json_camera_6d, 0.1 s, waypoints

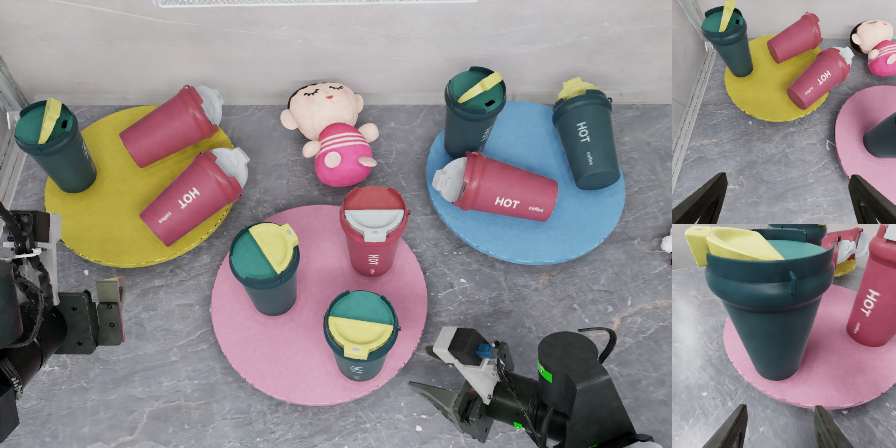R 110 177 789, -82 -18 55, 47 -76 45, 48. L -285 69 713, 3 -34 94, 100 0 -3, 93. Camera 866, -2 -51 -86
{"right": {"position": [0.110, 0.177, 0.789], "rotation": [-0.335, -0.627, -0.703, 0.468, -0.758, 0.454], "gripper": 0.048}, "left": {"position": [-0.285, 0.069, 0.713], "rotation": [-0.011, -0.941, -0.337, 0.999, 0.001, -0.034], "gripper": 0.093}}

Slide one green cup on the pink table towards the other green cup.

{"right": {"position": [0.107, 0.177, 0.786], "rotation": [-0.332, -0.613, -0.717, 0.452, -0.770, 0.449], "gripper": 0.048}, "left": {"position": [-0.285, 0.069, 0.713], "rotation": [-0.010, -0.942, -0.335, 0.999, 0.001, -0.033], "gripper": 0.093}}
